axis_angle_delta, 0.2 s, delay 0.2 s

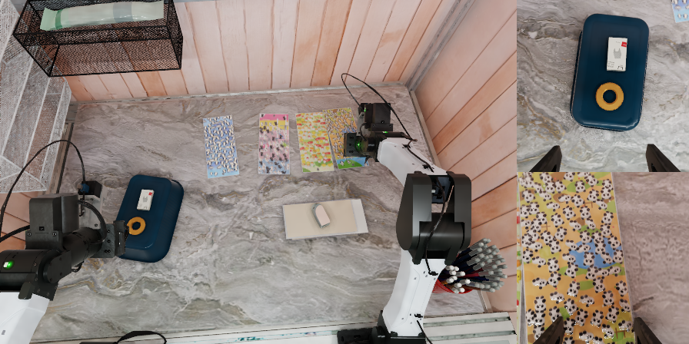R 527 -350 26, 50 -4 -86, -9 -100 0, 55. L 266 284 184, 48 -4 -88, -8 -100 0, 68. Camera 55 -32 861, 43 -2 -90, -7 -100 -1

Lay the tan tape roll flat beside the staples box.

right position: -0.7 -0.7 -2.2; rotation: 0.23 0.90 -0.38 2.2; gripper: 5.6
left position: -5.0 1.5 1.4; rotation: -0.02 -0.13 0.99 3.7; gripper: 6.8
